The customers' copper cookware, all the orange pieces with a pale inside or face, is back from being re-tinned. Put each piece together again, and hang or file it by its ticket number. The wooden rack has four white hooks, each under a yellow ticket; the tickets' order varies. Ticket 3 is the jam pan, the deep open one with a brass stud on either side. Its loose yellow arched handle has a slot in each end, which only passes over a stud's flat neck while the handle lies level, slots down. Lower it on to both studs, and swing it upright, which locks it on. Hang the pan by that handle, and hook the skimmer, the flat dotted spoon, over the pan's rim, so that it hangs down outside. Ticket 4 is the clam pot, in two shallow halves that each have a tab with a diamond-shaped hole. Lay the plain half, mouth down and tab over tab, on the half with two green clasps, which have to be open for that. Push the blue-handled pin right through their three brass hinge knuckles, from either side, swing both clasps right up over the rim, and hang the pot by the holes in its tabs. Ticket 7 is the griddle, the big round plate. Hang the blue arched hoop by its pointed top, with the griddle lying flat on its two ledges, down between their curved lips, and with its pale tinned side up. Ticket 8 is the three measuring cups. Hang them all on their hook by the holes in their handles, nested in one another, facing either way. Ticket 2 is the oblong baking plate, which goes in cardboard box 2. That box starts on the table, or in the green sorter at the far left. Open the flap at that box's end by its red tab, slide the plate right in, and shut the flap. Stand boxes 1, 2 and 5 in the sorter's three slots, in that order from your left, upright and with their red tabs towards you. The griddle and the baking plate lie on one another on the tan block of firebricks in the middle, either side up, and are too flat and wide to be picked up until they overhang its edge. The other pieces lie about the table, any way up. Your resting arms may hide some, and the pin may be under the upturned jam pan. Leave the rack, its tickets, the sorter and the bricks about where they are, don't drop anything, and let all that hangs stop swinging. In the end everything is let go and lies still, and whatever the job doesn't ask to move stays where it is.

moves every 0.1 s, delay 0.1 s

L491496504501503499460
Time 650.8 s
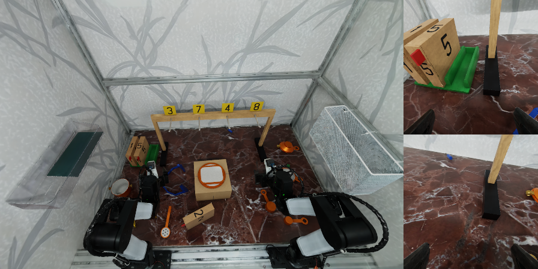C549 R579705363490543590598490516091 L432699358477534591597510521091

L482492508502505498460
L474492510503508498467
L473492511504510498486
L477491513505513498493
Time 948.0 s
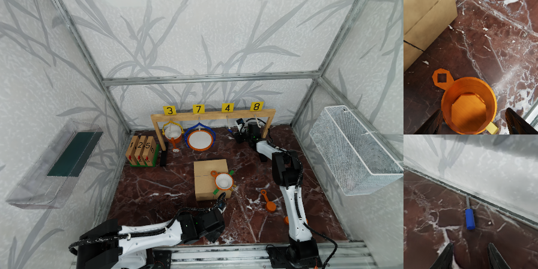C549 R550712434456551574586501551036 L509706297536587532572496430073

L495513502499500503500
L494511501498500503500
L493511501498500503500
L493511501498500504500
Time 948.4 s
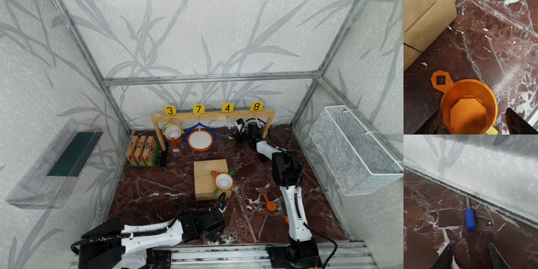C549 R550712434456551574586501551036 L509707297537587533572496431073

L493511500499500504500
L494510499499500503500
L496507499
L498503500
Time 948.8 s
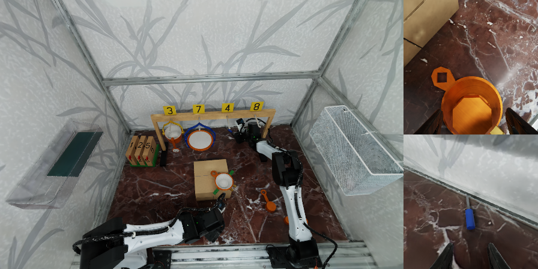C549 R550712434456551574586500551036 L508709297534589532572497431073

hold
hold
hold
hold
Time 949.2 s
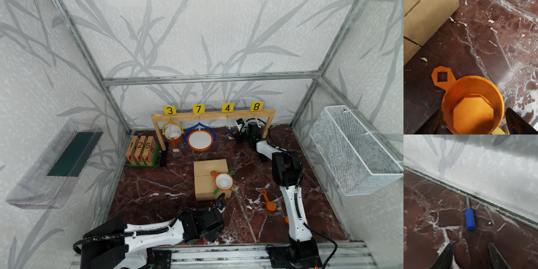C549 R550712434456551574586500551036 L508710297534588532572497431073

L500500500500500500460
L500500500500500500460
L500500500500500500460
L497502499499500502460
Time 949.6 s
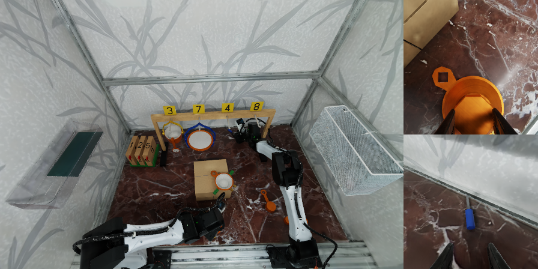C549 R550712434456551574586500551036 L509709298536588532572496430042

L497502499499500502460
L497502499499500502460
L497502499
L498502499
L497502499
L498502499
L498502499
L498501499
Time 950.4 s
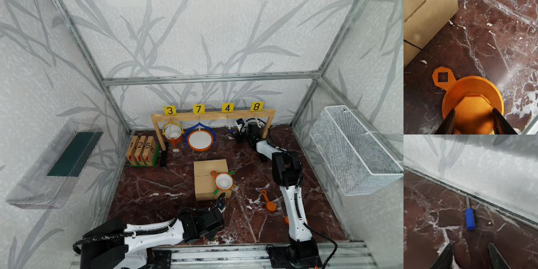C549 R550712434456551574586501551036 L509709298535588532572497430042

L498501499
L498501500
hold
L498501500
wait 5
R494503507
R489505513500499500500
R488508514
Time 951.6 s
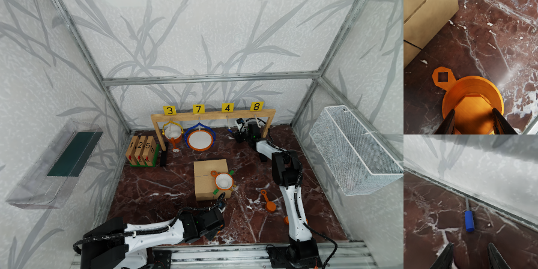C549 R549710437456549575586499551036 L508709298535588532572497430042

R488515509497498499500
R488519505496498499500
R488518503496498499500
R489516502496498499500
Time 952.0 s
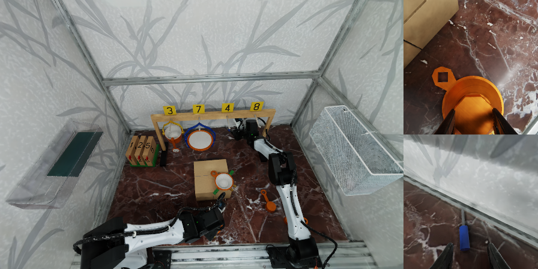C549 R547713442455548575586499551036 L508709298535588532572497430042

R491513501497498499500
R491511501497499499500
R491512501497499499500
R490513501497499499500
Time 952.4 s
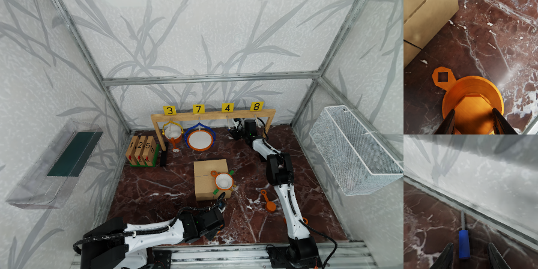C549 R546714444455548575586499552036 L508709298535588532572497430042

R491512499497499499500
R493512497496499499500
R495510496497499499500
R496507496
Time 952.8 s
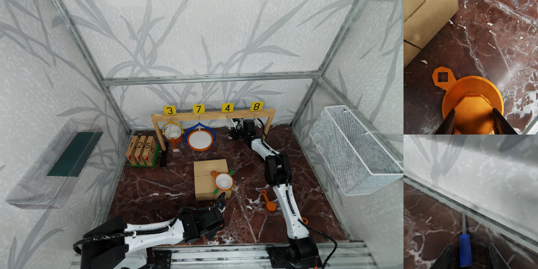C549 R545715444455549575585499552036 L508709298535588532572497430042

R496507496
R496507496
R496507496
R496507496
R498506497
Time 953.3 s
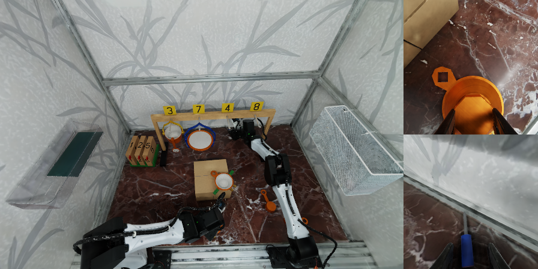C549 R544716444455549574585499553036 L508709298535588532572497430042

R500506498
R501505498
R502504499
R501503499
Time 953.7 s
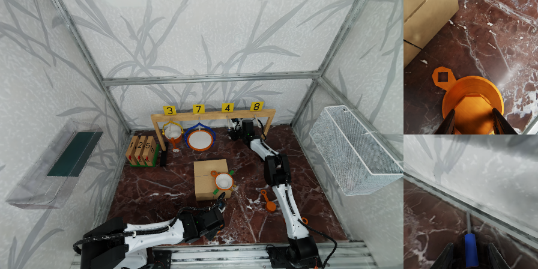C549 R543717443455551573585500553036 L508709298535588532572497430042

hold
hold
hold
R501499501500500500463
R501499501500500500463
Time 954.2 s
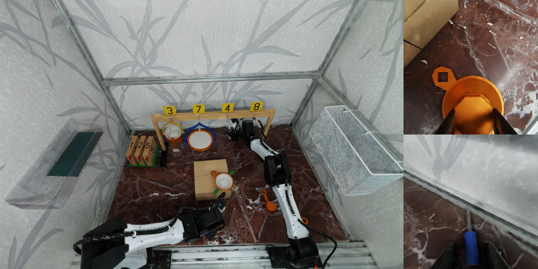C549 R543717443455551573585500553014 L508709298535588532572497430042

R501499501500500500486
R501499501500500500489
R501499501500500500489
R501499501500500500489
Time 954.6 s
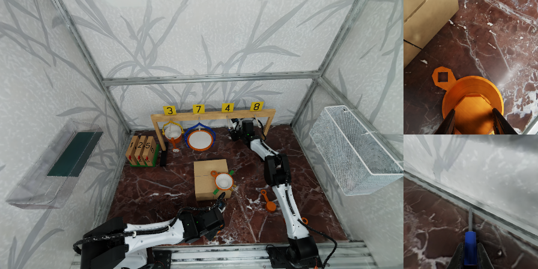C549 R543717443455551573585500553012 L508709298535588532572497430042

hold
hold
hold
hold
R506485494
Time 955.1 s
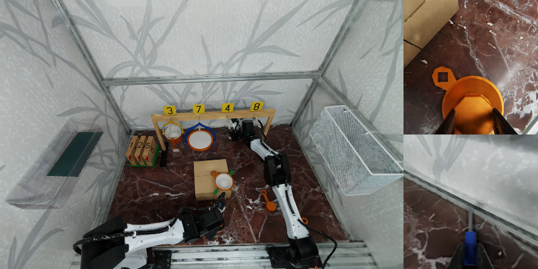C549 R543717443455551573585500553012 L508709298535588532572497430042

R512471489
R516465476500501500490
R519459468
R517456474503502501490
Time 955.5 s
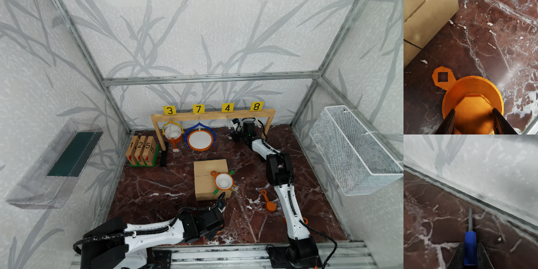C549 R547717436456556570585502552012 L508709298535588532572497430042

R510456474507503502490
R505458471509503502490
R503461468509504502490
R503458470511506502490
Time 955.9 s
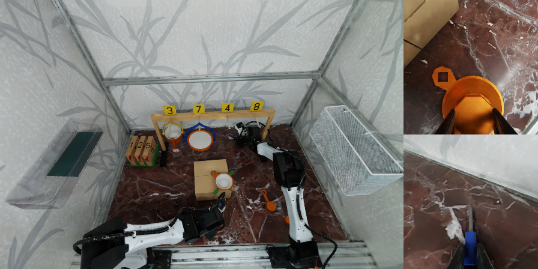C549 R551717423458559569587503550012 L508709298535588532572497430042

R501459470512507503490
R498461471512507503490
R497462470511507503490
R499462469511508503490
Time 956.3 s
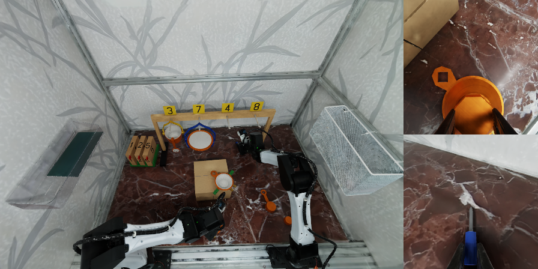C549 R553716411463559572589501545012 L508709298535588532572497430042

R500463471511508503490
R501464471511508503490
R501466469511508504490
R501468470510508504490
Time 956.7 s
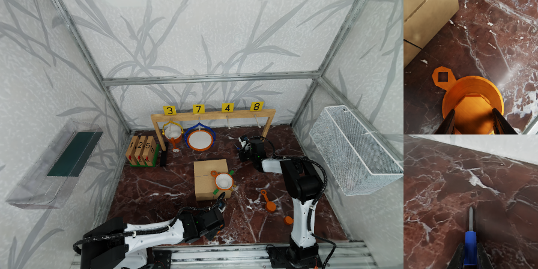C549 R553715398467558574592500540012 L508709298535588532572497430042

R501469469510508504490
R501469468510509504490
R502470470510508504490
R502472468510509504490
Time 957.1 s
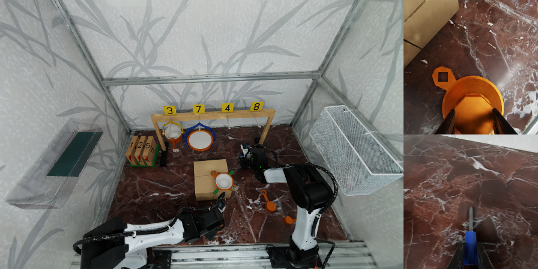C549 R554715385472558576594500535012 L508709298535588532572497430042

R503472468510509504490
R503474469509509504490
R502474468509508504490
R503474469509509504490
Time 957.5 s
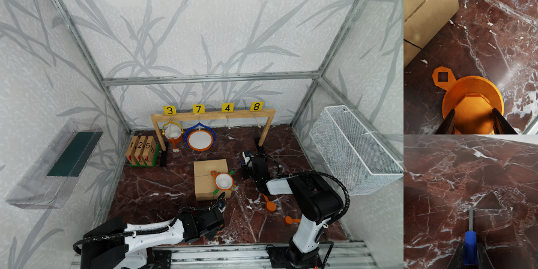C549 R555714373477557579596499529012 L508709298535588532572497430042

R503477469508508504490
R502477478508507504490
R502486489508507504490
R502493495507506504490
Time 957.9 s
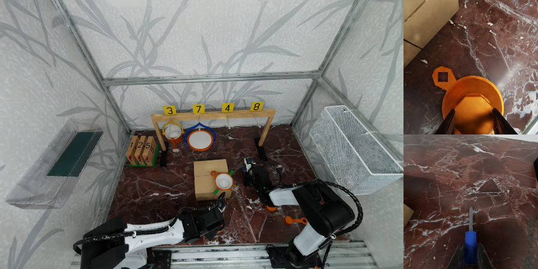C549 R555713364480556581597498525012 L508709298535588532572497430042

R502498496507505504490
R502502496505504503490
R501502496505503503490
R500497498505503503490
